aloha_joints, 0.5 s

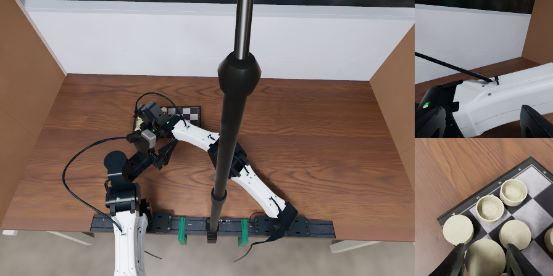R joints 55 151 131 -21 0 0, 400 303 90, 44 61 -66, 81 -59 0, 29. L joints 12 17 24 -8 50 -6, 203 156 320, 77 -63 -1, -63 -77 9, 58. Camera -196 21 996, 51 1 -86, 3 -100 1
[0.204, 0.295, 0.413, -0.139, 0.872, -0.103, 0.63, 0.952, 2.643, 2.285, -0.366, -0.007, 0.008, 0.31]

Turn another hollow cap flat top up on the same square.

[0.204, 0.295, 0.413, -0.139, 0.872, -0.103, 0.62, 0.953, 2.673, 2.279, -0.351, -0.023, 0.013, 0.26]
